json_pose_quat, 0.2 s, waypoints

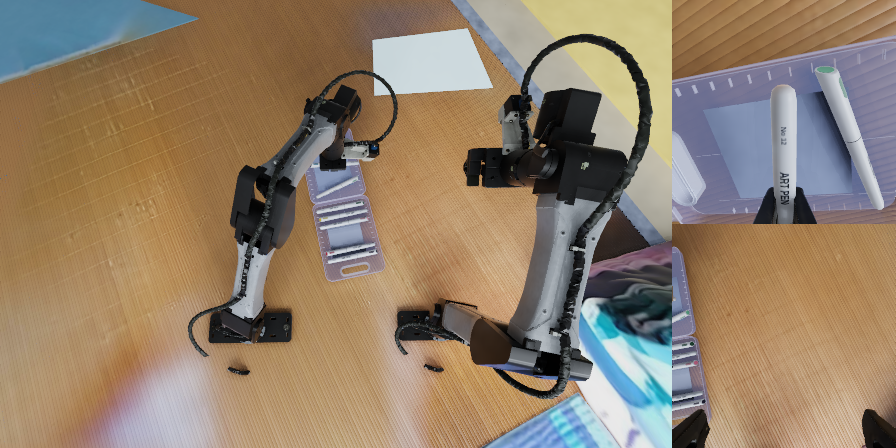R 279 -277 300, 47 -1 -88, 0 -100 1, 93. L 418 22 56, 10 -3 -99, -100 -1 -10, 11. Camera -14 19 878, 30 0 -95, -1 -100 0
{"right": {"position": [0.279, -0.277, 0.300], "rotation": [0.005, 0.970, 0.003, 0.243], "gripper": 0.093}, "left": {"position": [0.418, 0.022, 0.056], "rotation": [0.022, -0.710, 0.702, -0.047], "gripper": 0.011}}

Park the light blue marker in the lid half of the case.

{"left": {"position": [0.432, 0.028, 0.046], "rotation": [0.011, -0.681, 0.732, -0.023], "gripper": 0.004}}
